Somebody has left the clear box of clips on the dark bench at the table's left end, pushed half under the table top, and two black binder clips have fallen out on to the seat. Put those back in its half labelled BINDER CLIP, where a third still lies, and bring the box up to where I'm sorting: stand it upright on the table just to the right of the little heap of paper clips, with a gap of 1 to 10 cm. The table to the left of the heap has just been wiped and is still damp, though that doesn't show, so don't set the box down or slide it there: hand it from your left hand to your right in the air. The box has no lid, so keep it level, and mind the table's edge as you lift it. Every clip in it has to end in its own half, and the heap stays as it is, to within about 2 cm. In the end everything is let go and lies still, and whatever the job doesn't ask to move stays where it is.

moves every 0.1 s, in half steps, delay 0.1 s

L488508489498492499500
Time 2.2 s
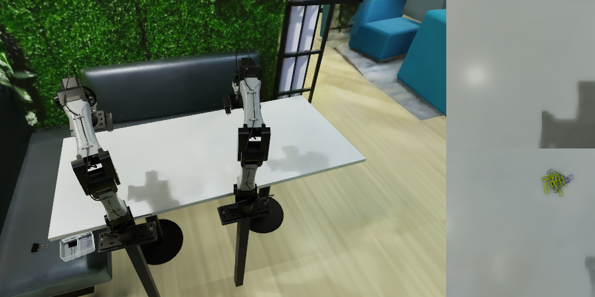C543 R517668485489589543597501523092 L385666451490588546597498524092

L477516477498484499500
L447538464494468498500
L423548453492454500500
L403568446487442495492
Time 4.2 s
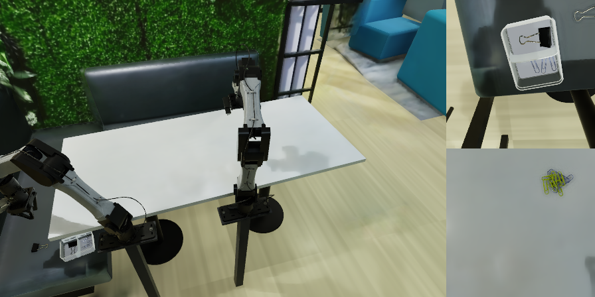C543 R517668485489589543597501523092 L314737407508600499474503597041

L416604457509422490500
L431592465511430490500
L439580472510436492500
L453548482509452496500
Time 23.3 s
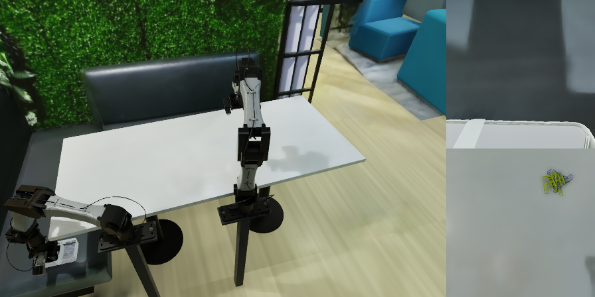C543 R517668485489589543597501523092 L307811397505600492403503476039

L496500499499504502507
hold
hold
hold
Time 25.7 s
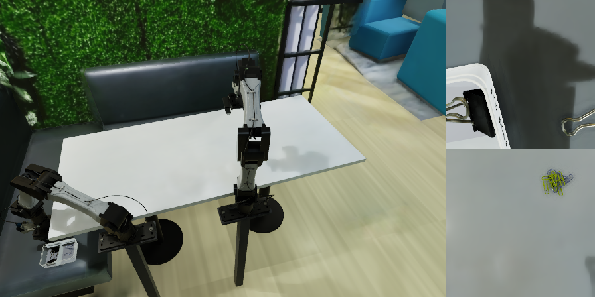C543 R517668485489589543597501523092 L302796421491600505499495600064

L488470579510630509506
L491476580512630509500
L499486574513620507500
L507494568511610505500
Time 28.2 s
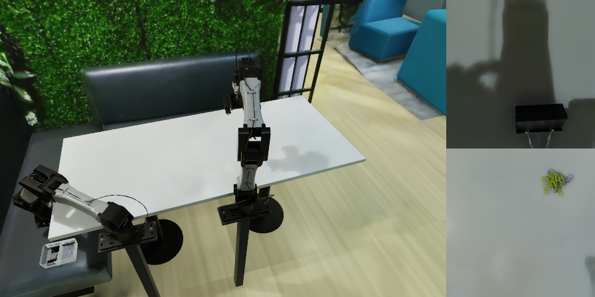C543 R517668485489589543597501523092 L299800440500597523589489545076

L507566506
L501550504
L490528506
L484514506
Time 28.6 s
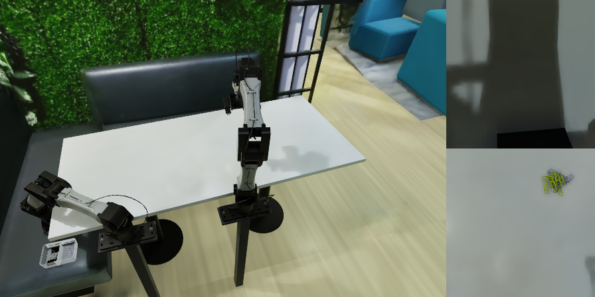C543 R517668485489589543597501523092 L302811441503598522589487544079

L486510507
L491512504
L495510503
L496506501
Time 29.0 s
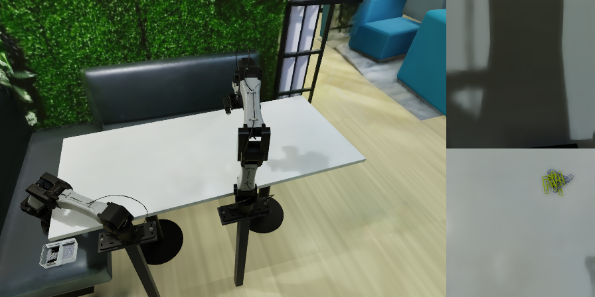C543 R517668485489589543597501523092 L300812442502597522589488544079

L496504501
L496504501
L496504501
hold
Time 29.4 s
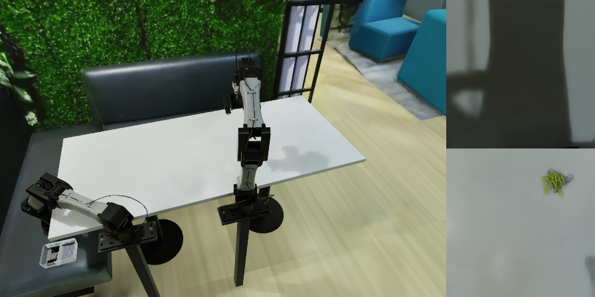C543 R517668485489589543597501523092 L300813442502597522589489543079

hold
hold
hold
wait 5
L501502498500500500460
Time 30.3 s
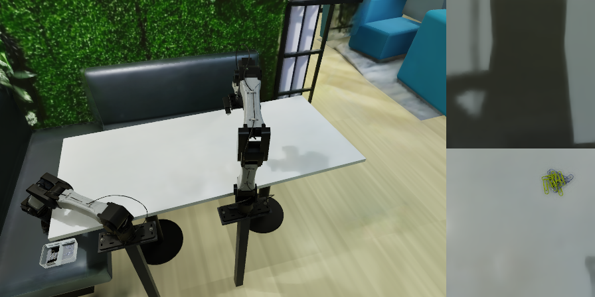C543 R517668485489589543597501523092 L300813442501597522590489543079

L501502498500500500460
L502500499501500498460
L502498499501500498460
L500498500501500498460
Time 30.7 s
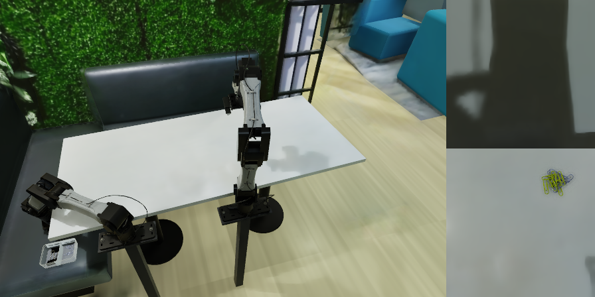C543 R517668485489589543597501523092 L299813442500598522590490543041

L502498501501500498460
L502498501501500498460
L489462501501500502490
L477424502503500505490
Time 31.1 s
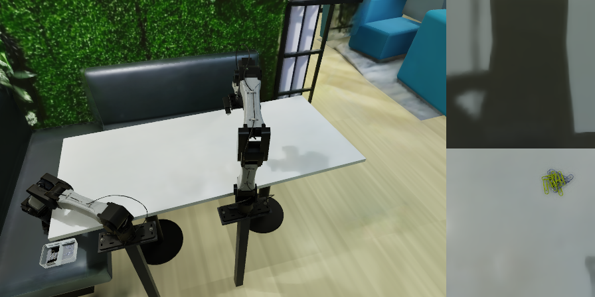C543 R517668485489589543597501523092 L299813442501598522590490543040

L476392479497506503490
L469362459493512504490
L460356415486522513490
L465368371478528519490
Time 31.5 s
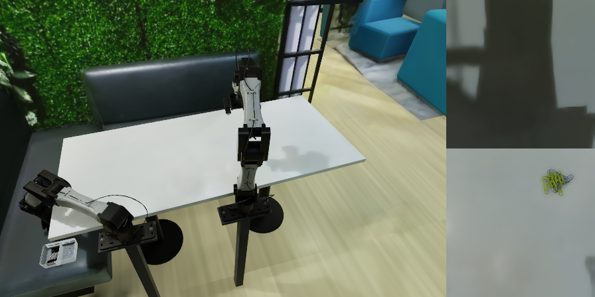C543 R517668485489589543597501523092 L303805438507598518590486541040

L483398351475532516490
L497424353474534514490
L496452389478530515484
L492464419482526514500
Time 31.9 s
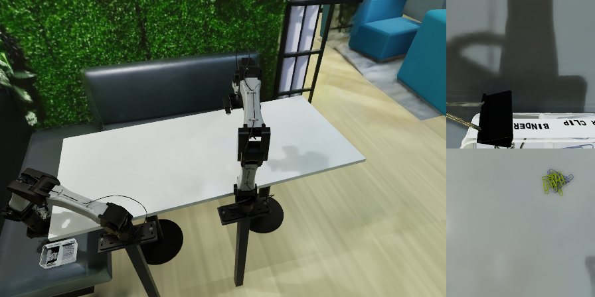C543 R517668485489589543597501523092 L303795416506600507594492532000

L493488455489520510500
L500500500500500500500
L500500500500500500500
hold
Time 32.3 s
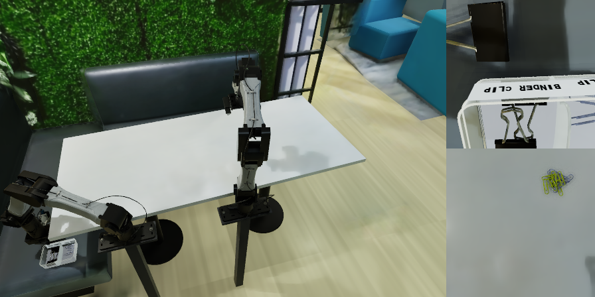C543 R517668485489589543597501523092 L304796410505600502596495526000

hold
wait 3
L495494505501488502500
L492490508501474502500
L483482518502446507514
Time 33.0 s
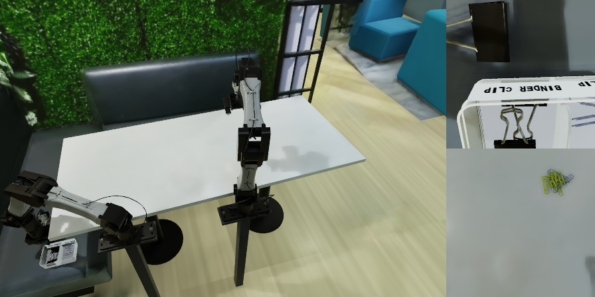C543 R517668485489589543597501523092 L304796410505600502596495527000

L473476526504424509510
L465470532503402511521
L461466539505390514514
L458470543502380515522
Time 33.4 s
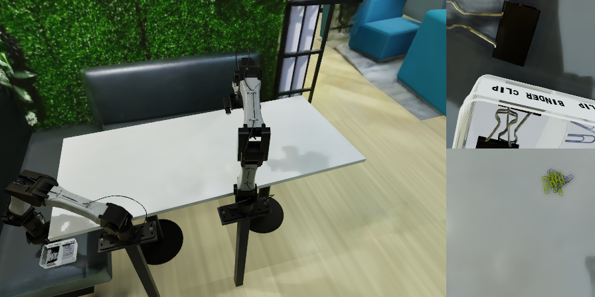C543 R517668485489589543597501523092 L304796411504600502584496555017

L459474539498376514516
L462480534495372513522
L472492528491372510516
L482498520490380506511
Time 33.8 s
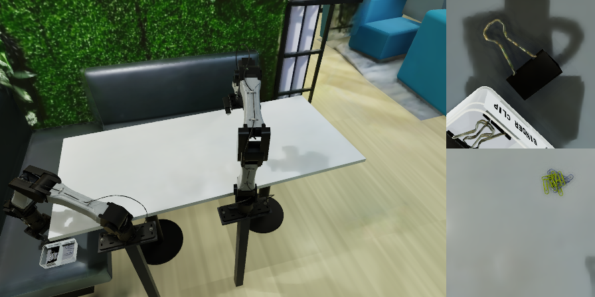C543 R517668485489589543597501523092 L299794419497600501534500594051

L488502513491388504505
L485506509490410506500
L482510506492430508500
L485520500492456508500
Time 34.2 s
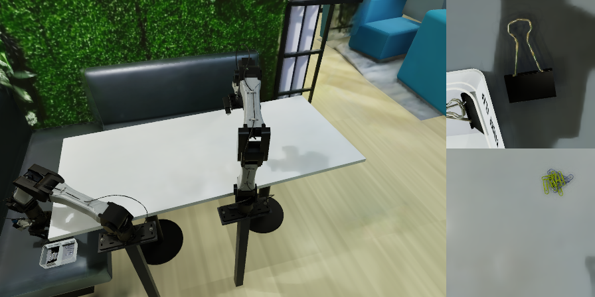C543 R517668485489589543597501523092 L298794422498600496485504599059

L493528496495474505500
L493516494495486505500
L486500498497492505500
L480490499496494507500
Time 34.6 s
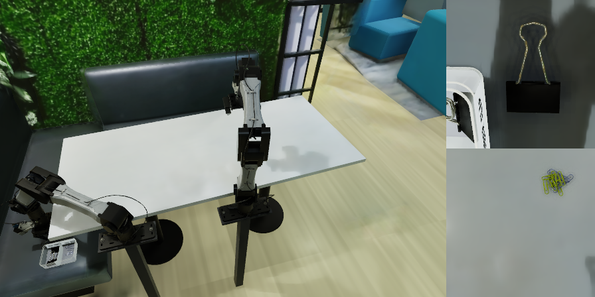C543 R517668485489589543597501523092 L298798422499600494472505596059

L480490499496496507500
L486494496497498505500
L491496496495498505500
L491496496495498505500
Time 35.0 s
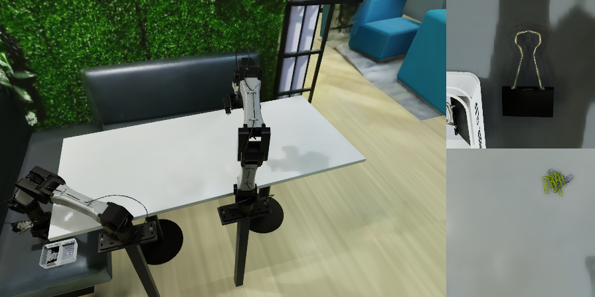C543 R517668485489589543597501523092 L297798423498600495471505596059

L491496496495498505500
L490496497
L492496500
L493498502
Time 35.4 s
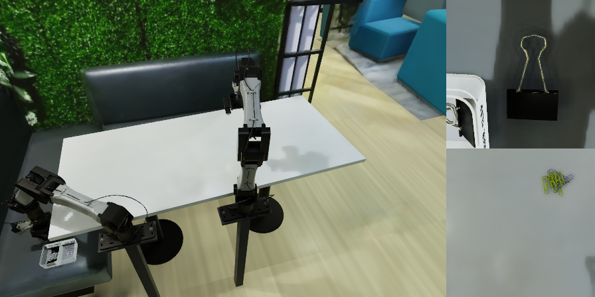C543 R517668485489589543597501523092 L296797422497600493470506595059

L497498503
hold
hold
hold
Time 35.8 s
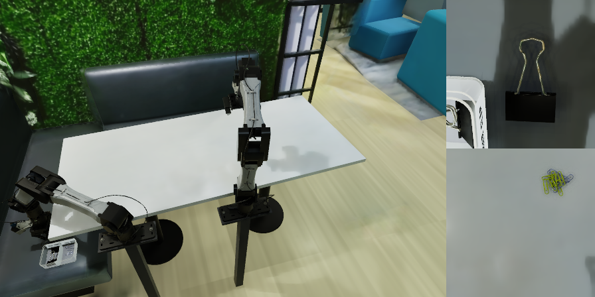C543 R517668485489589543597501523092 L296797422496600492470506595059

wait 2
L499512502
L497524505
L499542504
L504554501
L509558498
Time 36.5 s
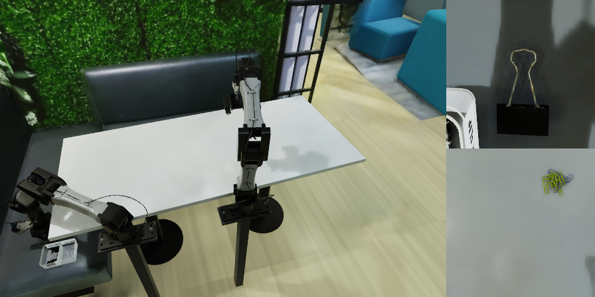C543 R517668485489589543597501523092 L294799423494600492470505595059

L505556497
L502548499
L501542498
L501530498
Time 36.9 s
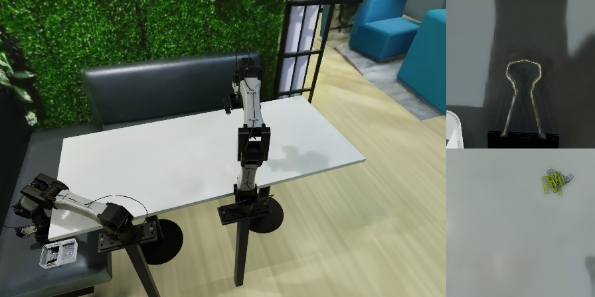C543 R517668485489589543597501523092 L295810423495600492470506595059

L501524498
L499518498
L499516498
L501512496
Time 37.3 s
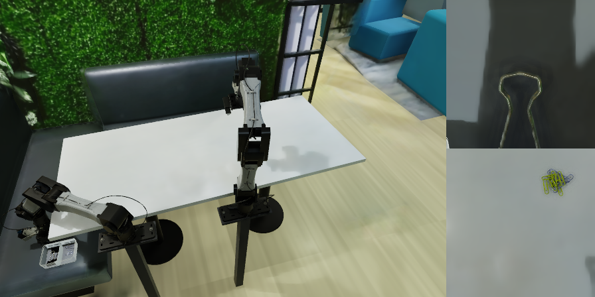C543 R517668485489589543597501523092 L295813423495600492470506595059

L505508495
L505506495
L505506495
L505506497
L505506497
L505506497
L505506497
L504504499
L504504499
L504504499
L506504500
L506504500
L504504499502500499460
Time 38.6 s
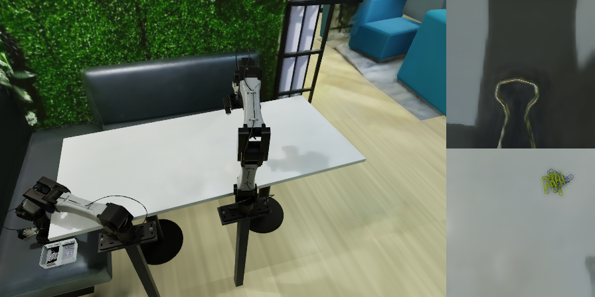C543 R517668485489589543597501523092 L295814423495600492470506595059

L504504499502500499460
L504504499501500498461
L506504500501500498461
L504502499501500498461
